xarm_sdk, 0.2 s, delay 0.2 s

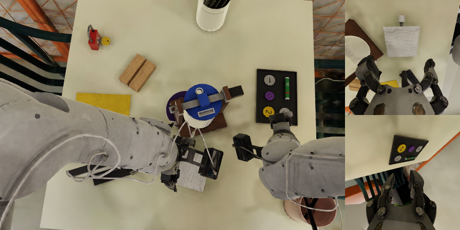R 404 -306 107, 57 -25 -78, 81 35 47, 38. L 273 -38 88, -6 -30 -95, -98 20 0, 120. Camera 215 -20 915, 23 2 -97, 7 -100 0
right.set_servo_cartesian([403.8, -306.3, 107.2, 149.1, 23.9, 100.0])
right.set_gripper_position(270)
left.set_servo_cartesian([273.3, -38.1, 88.1, 180.0, -17.6, -101.8])
left.set_gripper_position(846)

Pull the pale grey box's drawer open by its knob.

right.set_servo_cartesian([355.2, -309.5, 72.7, 145.3, 23.1, 101.0])
right.set_gripper_position(265)
left.set_servo_cartesian([266.2, -51.0, 67.6, 180.1, -15.0, -101.7])
left.set_gripper_position(850)
